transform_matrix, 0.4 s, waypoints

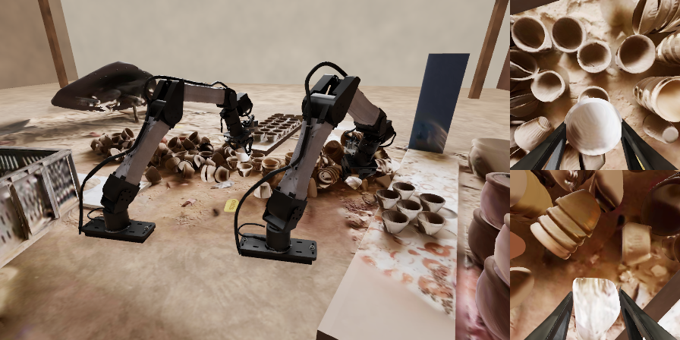R 371 -458 71, 38 15 -91, 31 -95 -3, 59. L 466 -31 114, 30 -20 -93, -53 -85 1, 64. Camera -603 -283 489, 91 17 -39, 18 -98 0
right matrix: 0.872 0.308 0.381 0.371 0.270 -0.951 0.152 -0.458 0.409 -0.030 -0.912 0.071; gripper: 0.059
left matrix: 0.795 -0.527 0.302 0.466 -0.488 -0.850 -0.198 -0.031 0.361 0.010 -0.933 0.114; gripper: 0.064

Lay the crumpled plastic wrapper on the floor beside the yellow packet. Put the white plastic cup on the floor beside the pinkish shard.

right matrix: 0.875 0.275 0.398 0.322 0.244 -0.961 0.127 -0.392 0.417 -0.014 -0.909 0.112; gripper: 0.053
left matrix: 0.846 -0.414 0.336 0.324 -0.381 -0.910 -0.161 0.013 0.373 0.008 -0.928 0.140; gripper: 0.057
